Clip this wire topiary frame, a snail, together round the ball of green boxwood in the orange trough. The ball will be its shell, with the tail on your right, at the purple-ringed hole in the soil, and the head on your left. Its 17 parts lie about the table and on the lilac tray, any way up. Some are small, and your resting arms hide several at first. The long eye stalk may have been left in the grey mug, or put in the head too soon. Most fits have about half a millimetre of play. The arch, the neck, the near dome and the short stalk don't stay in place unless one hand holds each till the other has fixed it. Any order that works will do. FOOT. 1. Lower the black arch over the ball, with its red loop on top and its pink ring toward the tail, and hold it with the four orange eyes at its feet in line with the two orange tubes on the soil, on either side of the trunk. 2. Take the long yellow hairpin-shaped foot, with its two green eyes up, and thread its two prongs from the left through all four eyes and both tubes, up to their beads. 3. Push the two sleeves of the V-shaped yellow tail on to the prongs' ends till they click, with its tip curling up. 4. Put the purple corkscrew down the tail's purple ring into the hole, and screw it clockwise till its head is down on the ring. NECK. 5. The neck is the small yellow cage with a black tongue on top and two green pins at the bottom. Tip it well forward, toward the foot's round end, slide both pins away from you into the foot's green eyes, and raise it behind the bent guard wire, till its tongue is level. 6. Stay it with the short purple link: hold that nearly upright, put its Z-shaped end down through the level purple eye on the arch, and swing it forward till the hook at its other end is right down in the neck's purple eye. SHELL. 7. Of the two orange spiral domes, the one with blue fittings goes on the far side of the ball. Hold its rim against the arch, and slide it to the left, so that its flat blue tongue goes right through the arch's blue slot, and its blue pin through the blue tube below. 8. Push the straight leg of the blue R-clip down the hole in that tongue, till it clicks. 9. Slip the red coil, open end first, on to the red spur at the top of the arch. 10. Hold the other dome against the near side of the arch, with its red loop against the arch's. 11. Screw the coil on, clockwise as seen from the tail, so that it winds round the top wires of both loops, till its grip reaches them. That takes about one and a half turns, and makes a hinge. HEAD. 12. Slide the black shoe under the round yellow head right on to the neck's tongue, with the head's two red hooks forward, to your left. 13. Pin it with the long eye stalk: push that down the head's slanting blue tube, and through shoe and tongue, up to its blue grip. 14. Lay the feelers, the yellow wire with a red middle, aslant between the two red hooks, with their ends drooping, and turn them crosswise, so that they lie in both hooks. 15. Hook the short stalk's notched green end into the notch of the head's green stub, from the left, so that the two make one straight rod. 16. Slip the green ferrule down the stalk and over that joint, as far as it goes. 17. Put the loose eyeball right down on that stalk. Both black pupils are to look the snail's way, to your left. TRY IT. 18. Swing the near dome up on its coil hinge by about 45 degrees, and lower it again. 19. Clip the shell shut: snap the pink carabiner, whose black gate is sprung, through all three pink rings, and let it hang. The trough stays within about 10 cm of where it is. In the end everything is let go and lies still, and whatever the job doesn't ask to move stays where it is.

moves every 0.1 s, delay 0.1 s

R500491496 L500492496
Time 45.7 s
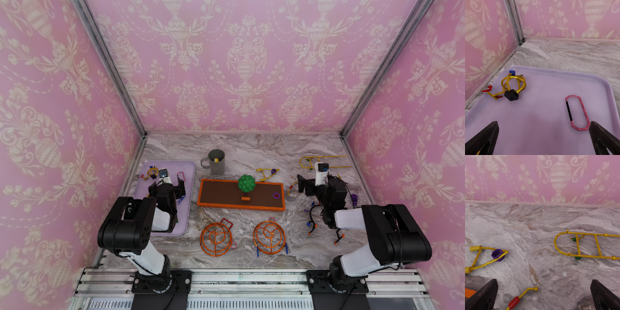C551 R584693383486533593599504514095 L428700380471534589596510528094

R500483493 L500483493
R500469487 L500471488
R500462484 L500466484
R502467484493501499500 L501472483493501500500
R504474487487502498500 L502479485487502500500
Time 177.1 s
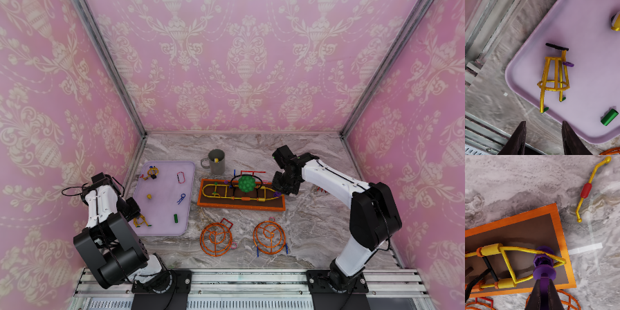C551 R550697365492599515592512464008 L404699334499600504575498566037

R501504503482530495493
R501505498486546497493
R500505496491559500493
R500506495495566501493
R500506497496569502493
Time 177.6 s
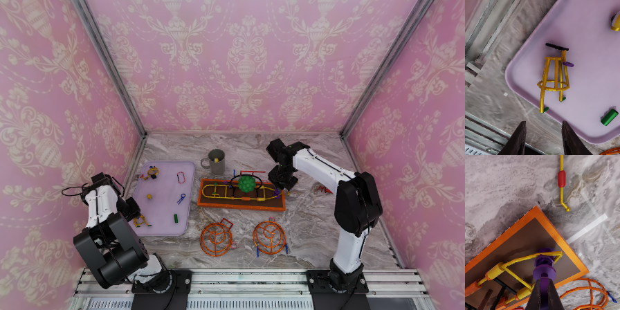C551 R550696367499600503568503426008 L404699334499600504575498566037

R500506499497561502493
R499506500498552501493
R498506501498534501493
R498506501499520501493
R498506501499510500493
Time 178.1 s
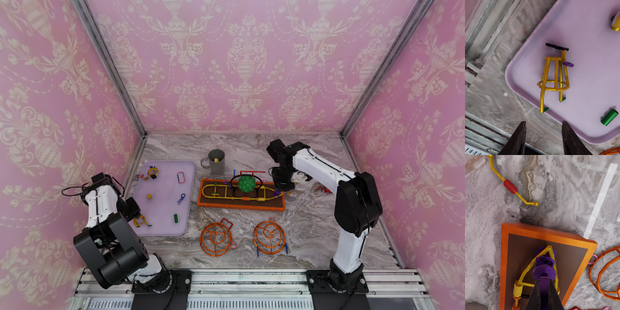C551 R550697367500600502513502401008 L404699334499600504575498566037

R498506502499506500493
R498506502499503500493
R498506502
R498505502
R499502502
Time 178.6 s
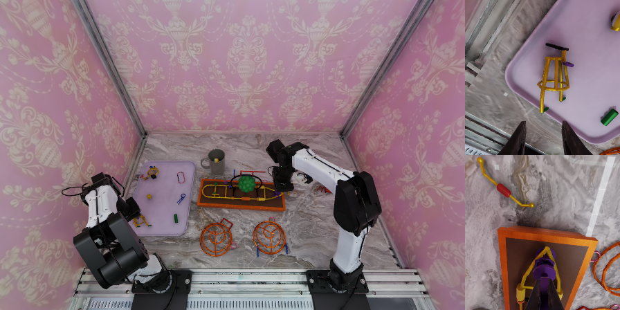C551 R550697366500600501504501400008 L404699334499600504575498566037

R499502502
R499502502
R499502501
R499502500
R499502500
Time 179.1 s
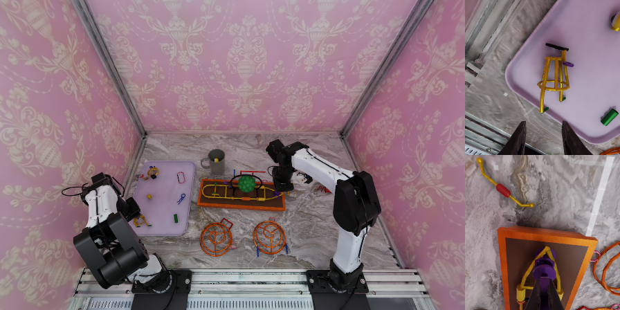C551 R550697366500600501504501400008 L404699334499600504575498566037

R500502500
R500502500
R500502500
R500502500
R500502500
R500502500
hold
R500502500500500500522
R500502500500500500522
R500501499499500500517
R503496494
R503493494
R503493494
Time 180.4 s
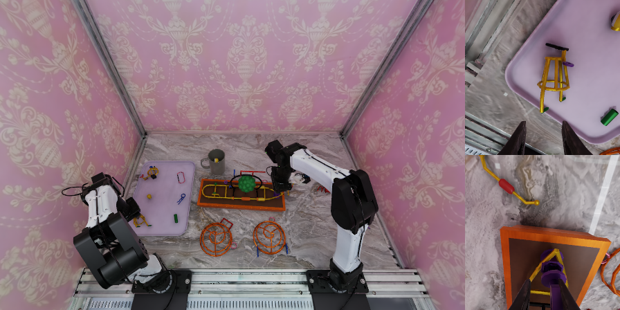C551 R549700368499600502504502400028 L404699334499600504575498566037

R504480494
R504467494
R506461496500488502500
R508460495501475504500
R510470491501463506500
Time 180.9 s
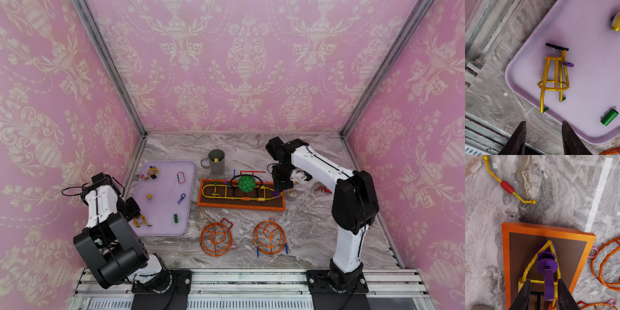C551 R549694367499600500509500400028 L404699334499600504575498566037

R511478490501456507500
R509483491502451508500
R507487489502448508500
R506488489504447508500
R506488490506447509500
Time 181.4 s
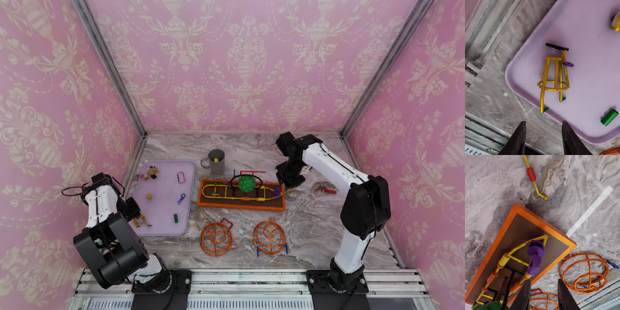C551 R553687364491600497557503418028 L404699334499600504575498566037

R506487491508447510500
R505486492509447511500
R504486492510447511500
R503487492511447511500
R503487491513448512500
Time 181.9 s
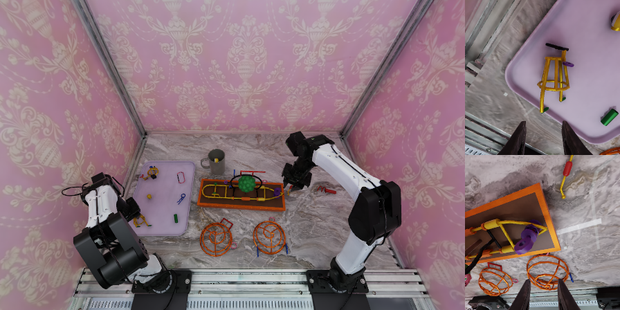C551 R556684361483598495591514461028 L404699334499600504575498566037

R502487491514448512500
R502486492516448512500
R501486493518448513500
R501486492519449513500
R500486492520449513500
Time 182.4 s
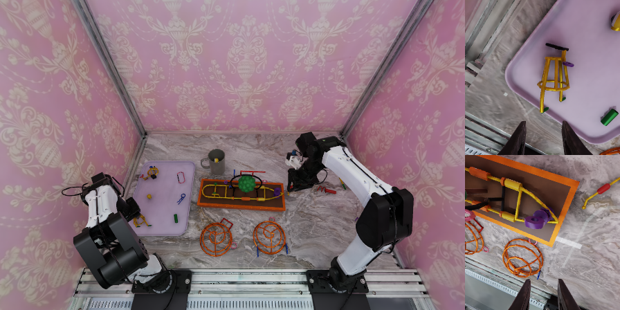C551 R559681357473596495592527527028 L404699334499600504575498566037

R498487495522450513500
R497488497523450513500
R494494503524451512500
R491499509525451513500
R485512523527452513507
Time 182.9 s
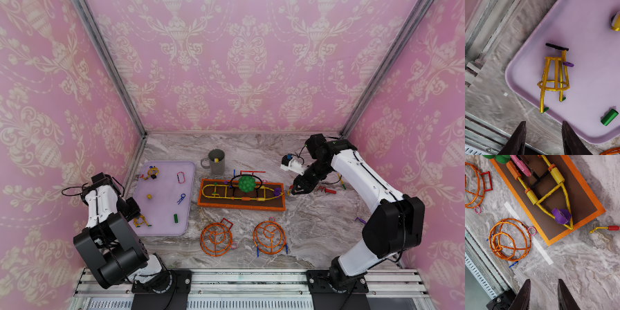C551 R560679354465593496562526574028 L404699334499600504575498566037

R481524534527452513507
R478531538525458512500
R478533536522463511500
R484518525517475509500
R488505517513484507500
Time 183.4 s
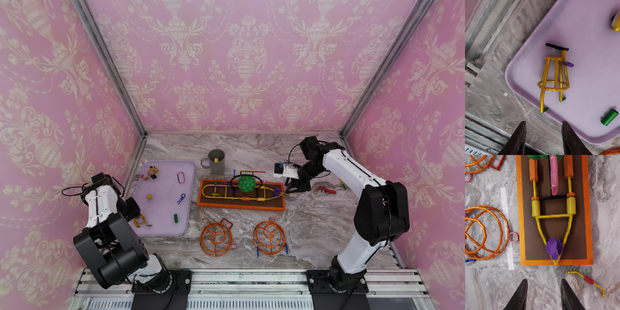C551 R555689364455589497509508599034 L404699334499600504575498566037

R491498509508492506500
R493498506505495505500
R494498504503497505500
R494498503502498504500
R495499502501499504500
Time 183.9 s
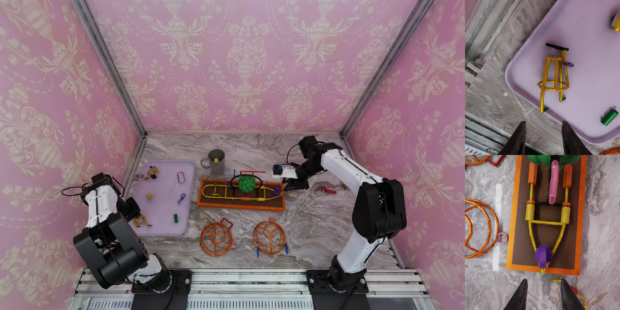C551 R554690367453588500499499600034 L404699334499600504575498566037

R496500501
hold
hold
hold
hold
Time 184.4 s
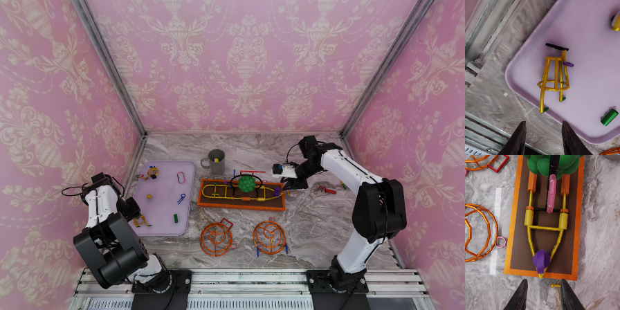C551 R552689367450586501498498600034 L404699334499600504575498566037

hold
R496507499500501496495
R493512499500501494495
R492515499500502493500
R493515501501502492500
R497513503501503493500
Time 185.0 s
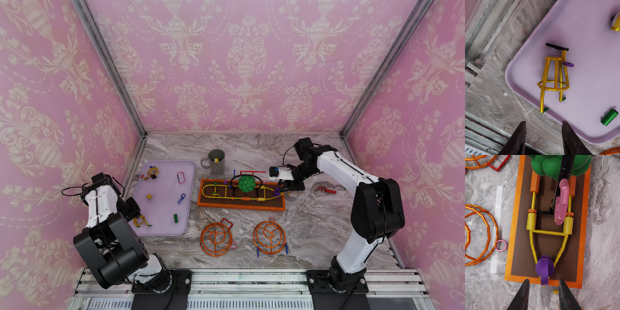C551 R550692366451587500497499600030 L404699334499600504575498566037

R499511505502504494500
R499510504502504495500
R499510504502503495500
R498509504502503495500
R499507504501502496500
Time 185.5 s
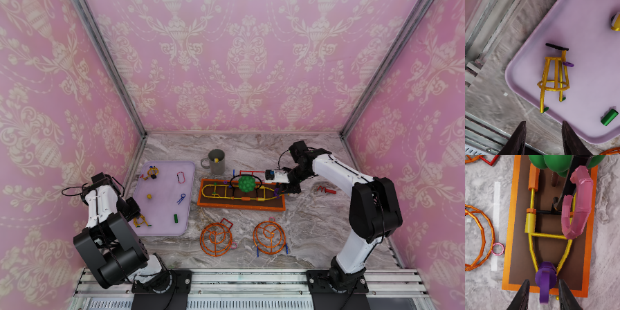C551 R548696365455589500499499600030 L404699334499600504575498566037

R500506504501502496500
R502504503501502496500
R502502503501502497500
R502501502501501497500
R502501502501501497500
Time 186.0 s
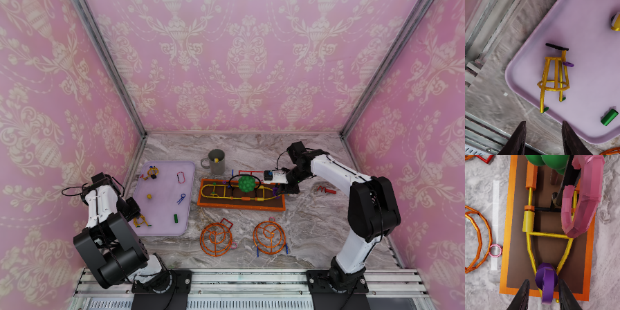C551 R547698366456590501499499600030 L404699334499600504575498566037

R502501502
hold
hold
hold
R500499501500500500470
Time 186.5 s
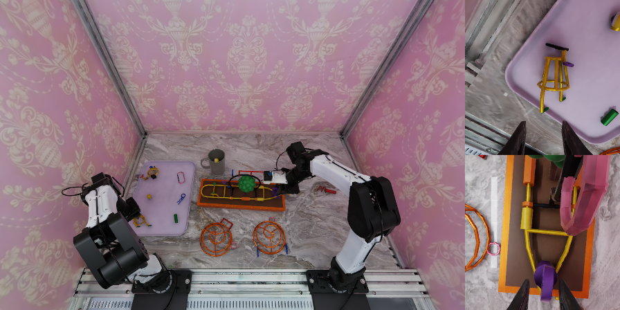C551 R548698366459591502500498600030 L404699334499600504575498566037

R499499501500500501470
R499499501500500501489
R499499501500500501492
R499499501500500501492
R499499501500500501492
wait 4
R502499502500510505492
R504500503500521508492
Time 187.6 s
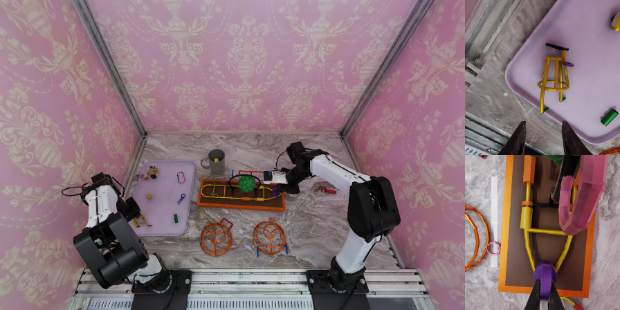C551 R548698366459591501500499600009 L404699334499600504575498566037

R503500503501537510492
R501500503501549509492
R501501505500560506492
R501501508500566504493
R502501507499571503493
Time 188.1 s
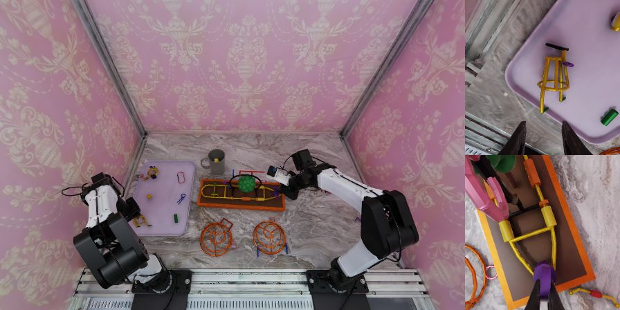C551 R549698366458587524548499588008 L404699334499600504575498566037

R503501507499574503493
R505502506500575504493
R506502505501576504493
R507502504502575505493
R508503503502572504493
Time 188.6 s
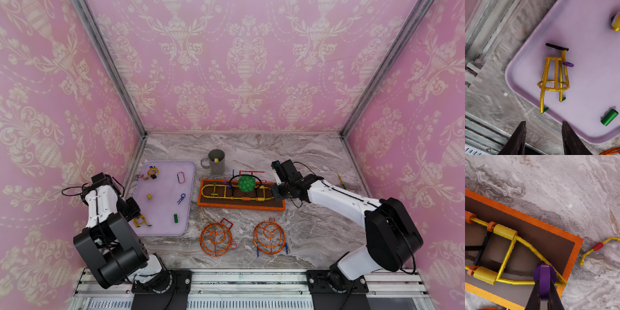C551 R548698367492588546597496524008 L404699334499600504575498566037

R508503502503562504493
R508502502505551504493
R508502501505535504493
R507502501505525504493
R505502501504516504493
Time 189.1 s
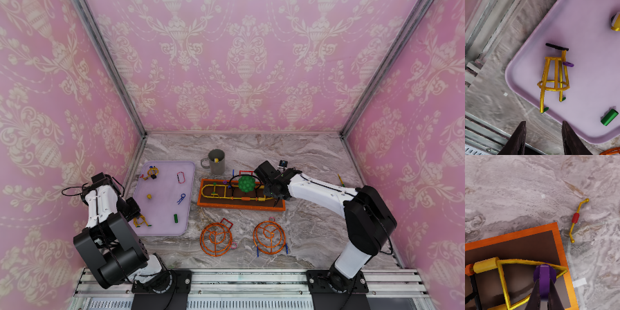C551 R549699367519587544595495469008 L404699334499600504575498566037

R504502501502510502493
R504502501502506501493
R503502501502503500493
R502502501
R502502501
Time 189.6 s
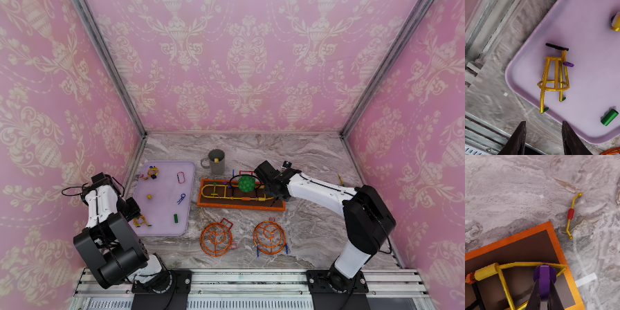C551 R549699367521588544590500457008 L404699334499600504575498566037

R502502501
R502502501
R502501501
R502501501
R502501501
R502502501
R502502501
R501501501
R501500500500500500493
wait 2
R501500500500500500522
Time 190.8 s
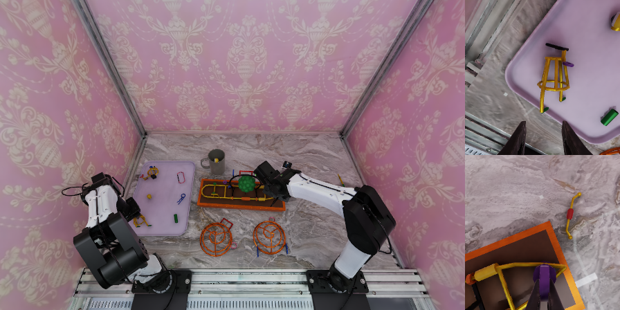C551 R549699367521587544590500456008 L404699334499600504575498566037

R500500500500500500522
R501500500500500499517
R502498499
R502497499
R502497499
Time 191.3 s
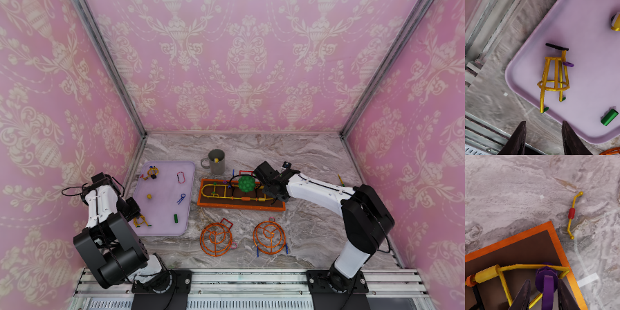C551 R549700367521587544590501456028 L404699334499600504575498566037

R499487493
R497476487
R503469480493491502500
R509464476487482506500
R513465470482472511508
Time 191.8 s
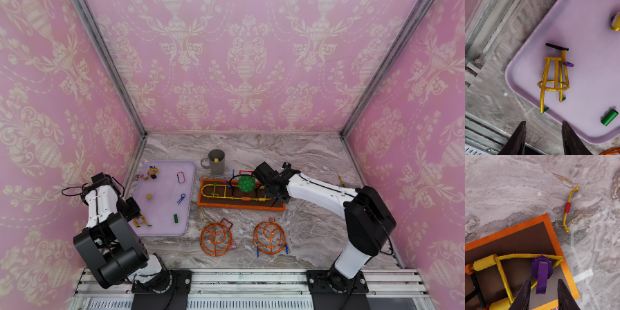C551 R549696363520589540591498459028 L404699334499600504575498566037

R515471466480465513508
R509476460481458516508
R503480455484453519500
R497479454490451521505
R492475456496450523500
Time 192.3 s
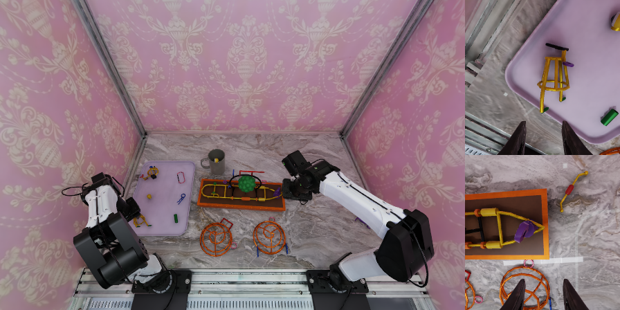C551 R557685353491597524599511493040 L404699334499600504575498566037

R488478471502448519500
R486483485506447514500
R483498510510447503509
R481507530514448496509
R481515545516450491509
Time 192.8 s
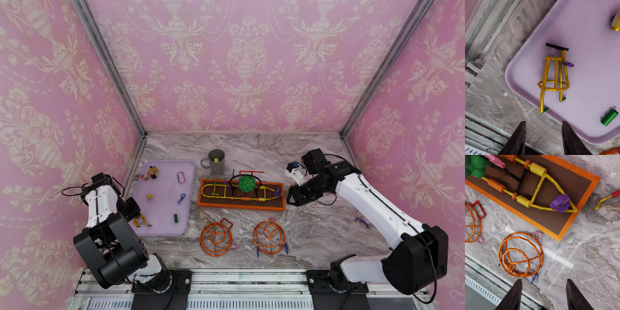C551 R557681346468594512588525541045 L404699334499600504575498566038

R484519551518451488505
R488517546518457489500
R489514540516462490500
R492505526512474494500
R494498516509483497500
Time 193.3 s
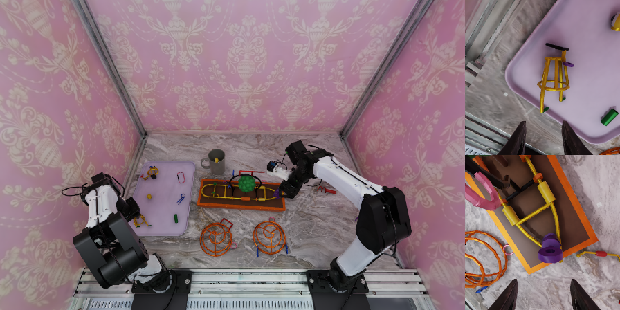C551 R553692363477597508554506584054 L404699334499600504575498566038

R495493508506490500500
R494492505504494501500
R494492505504495502500
R494492504503496502500
R494494503503497502500
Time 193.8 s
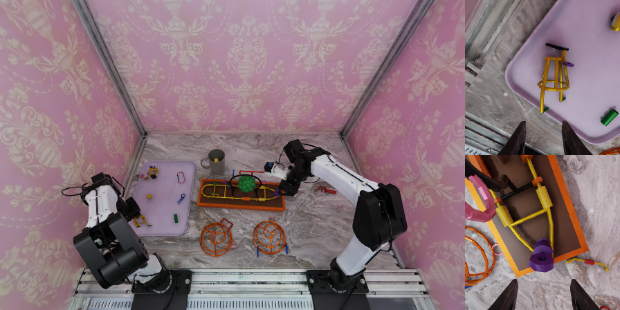C551 R553693365479597510546500589054 L404699334499600504575498566038

R495495502
R497497501
R498498500
R499498500
R499498500
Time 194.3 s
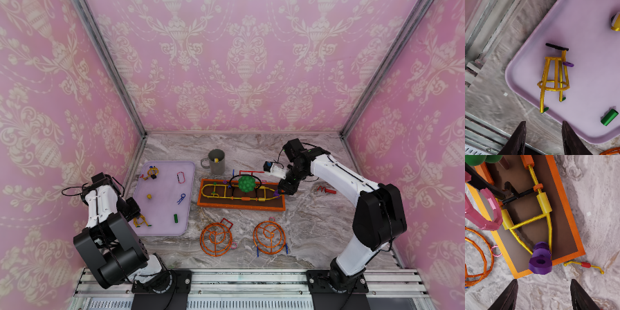C551 R552692366478597512544499590054 L404699334499600504575498566038

R499498499
hold
hold
hold
hold
R498506500500504500495
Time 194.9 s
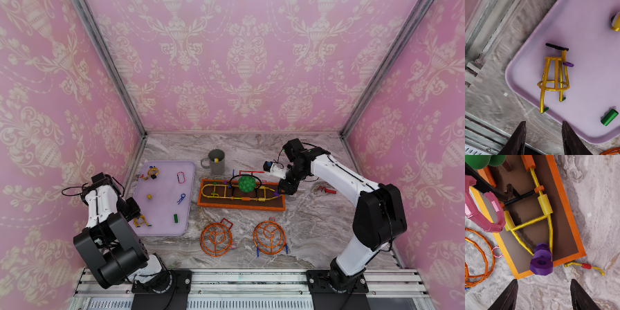C551 R551692366477597512543499590054 L404699334499600504575498566038

R497512501501506500495
R496517500501507500500
R497519499500507499500
R499513501501506499500
R500511503501505499500
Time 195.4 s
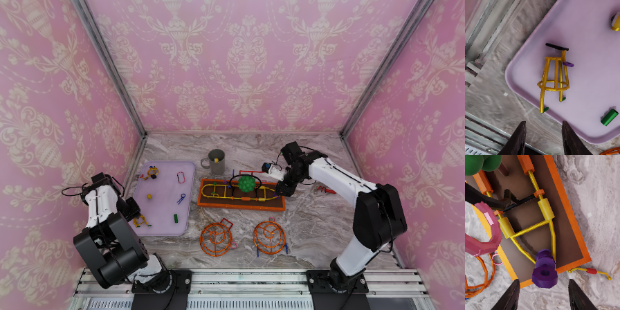C551 R549695366476596514547499588050 L404699334499600504575498566038

R502513502501504498500
R502515501500504498500
R502516500500504497500
R501516500500504497500
R502515500499503497500
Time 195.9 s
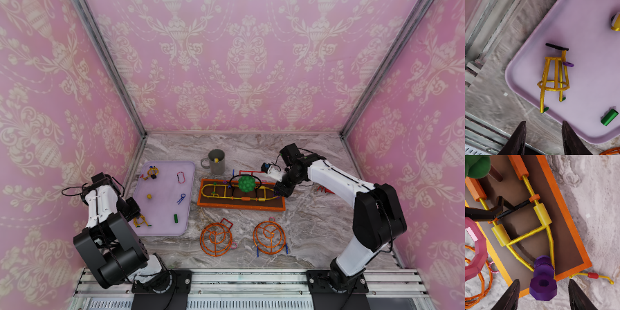C551 R548697367475595517550498586050 L404699334499600504575498566038

R503513500499503497500
R504512500498502497500
R505512498498502497500
R505512498498502496500
R505512498498502496500
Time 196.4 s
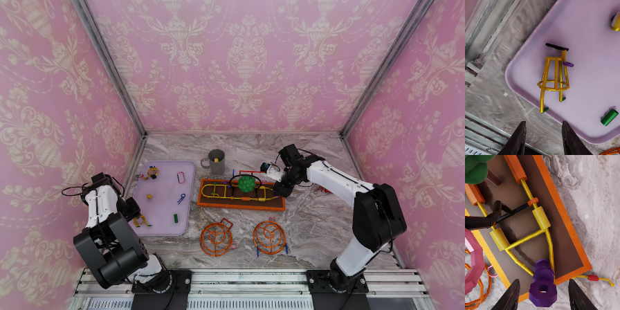C551 R548697367475595518551497586050 L404699334499600504575498566038

R504511498498502497500
R503509498498501498500
R502507498
R501503499
hold
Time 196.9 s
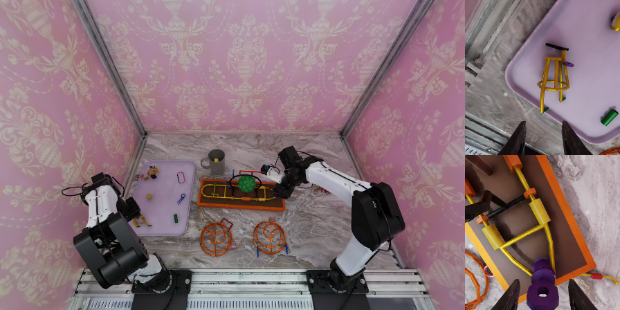C551 R549700367478596517553497585050 L404699334499600504575498566038

hold
hold
R500500500500500500460
R500500500500500500460
R500500500500500500470
R500500500500500500474
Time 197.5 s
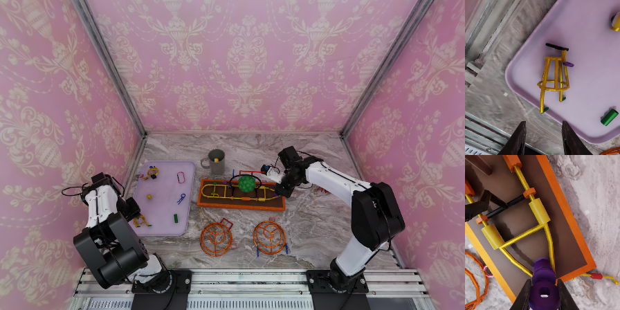C551 R549700367478596517553497585027 L404699334499600504575498566038

R500500500500500500474
R500500500500500500474
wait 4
R501500501498512500490
R501500501497523500490
R502500501497542501490
R502500501498555501490
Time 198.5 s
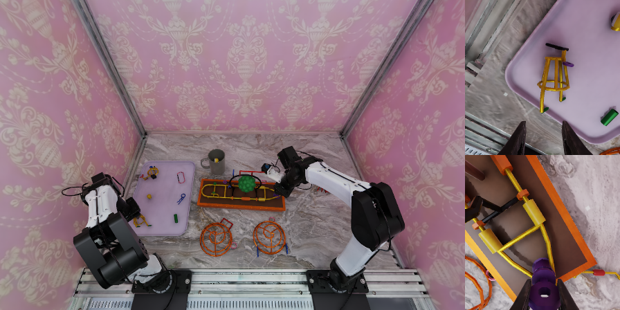C551 R549700367479596518559498581027 L404699334499600504575498566038

R504501500498566501490
R505501499498573502490
R505501499499574502490
R505501500499574502490
R504501499499563502490
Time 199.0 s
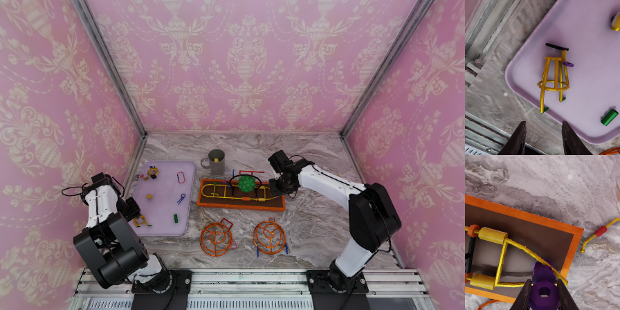C551 R549700367499597526599498512027 L404699334499600504575498566038

R504501499499553502490
R504501499500535502490
R502500499500521501490
R502500499500511500490
R501500499499506499490
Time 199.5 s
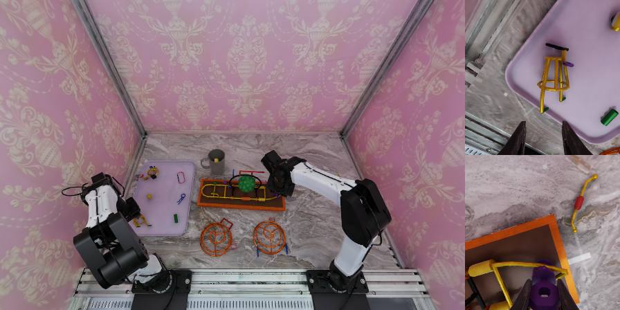C551 R550701367509597524593500463027 L404699334499600504575498566038

R501500499499503499490
hold
hold
hold
hold
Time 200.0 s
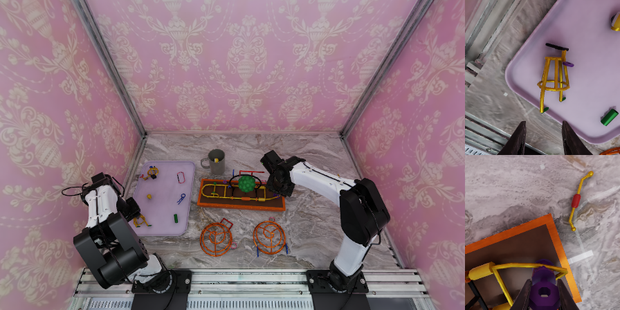C551 R550701367510597523591500458027 L404699334499600504575498566038

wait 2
R501499502501498500490
R501499503502498501490
R501499503
R502500502
R502500502501498501523
R501500502501498501523
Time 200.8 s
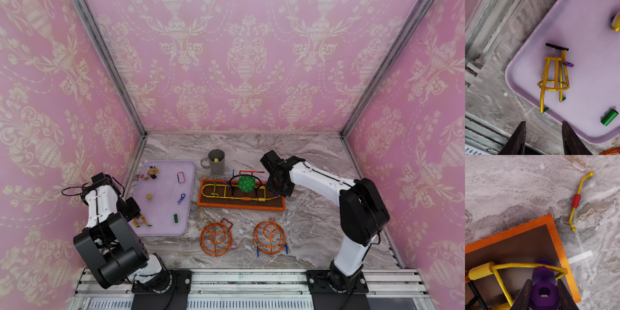C551 R550701367511597523591500458027 L404699334499600504575498566038

R500500501501498501520
R500498501
R500497501
R500497500
R500485496499497501500
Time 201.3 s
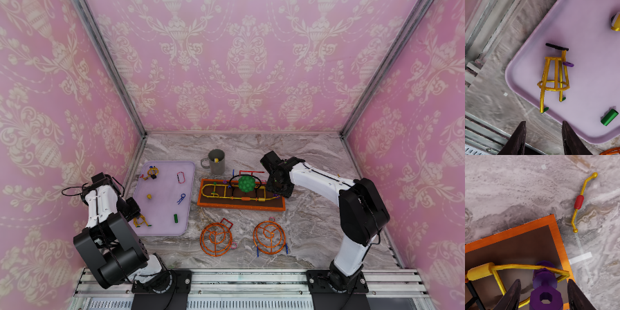C551 R550702367510597524592500461048 L404699334499600504575498566038

R499473491498494501500
R501470492497482503500
R502471496496470505500
R503477498496461506493
R501481499498456507493
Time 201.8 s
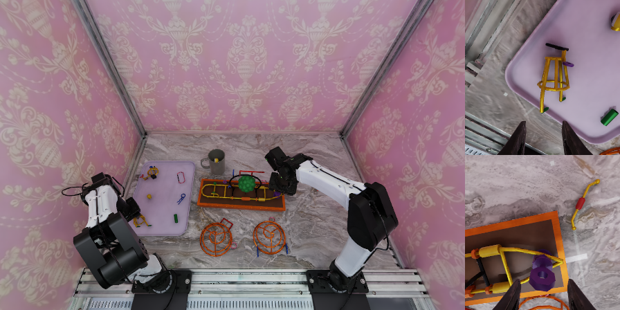C551 R551695366503598522597502477047 L404699334499600504575498566038

R497484498501452508495
R495484498504450509500
R496490497507450509500
R495494498509450509500
R494499499511450510494
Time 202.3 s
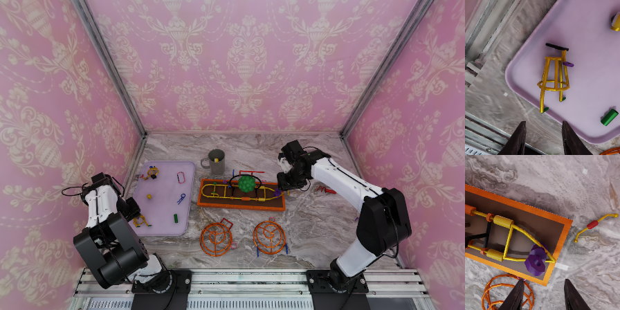C551 R554691366483597518595511530041 L404699334499600504575498566038

R493499501514450511494
R493499501517451512495
R492498501520452512500
R491495502522457511500
R491493502521462511500
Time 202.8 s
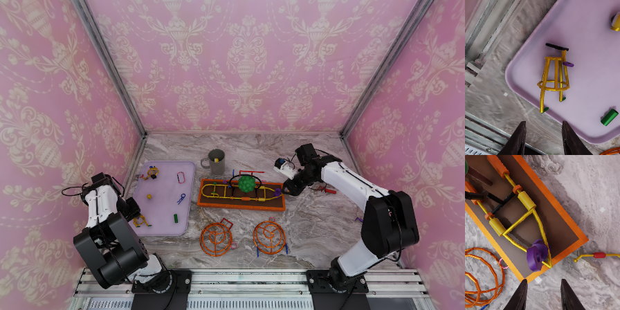C551 R556694365464592516564512576035 L404699334499600504575498566038

R490491503516474509500
R490491503511484507500
R490492501507491505500
R492493500504494504500
R493493499502496504500
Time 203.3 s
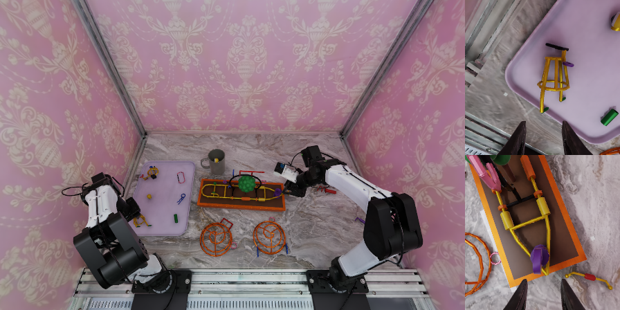C551 R555694366455587518542503591035 L404699334499600504575498566038

R494494499501497504500
R495494500501499503500
R496495500
R498497501
hold
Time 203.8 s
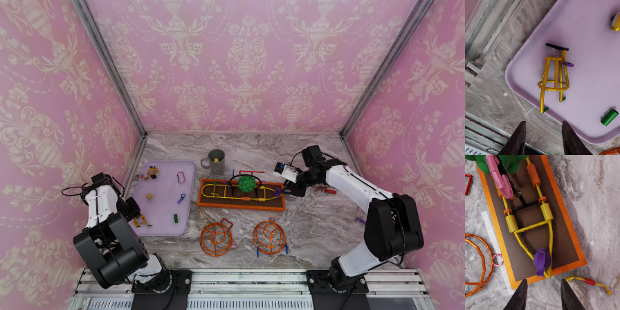C551 R554693365451585519539502592035 L404699334499600504575498566038

hold
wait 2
R496505501500503500495
R492509501501504500495
R491512500502506499500
R493512499502506499500
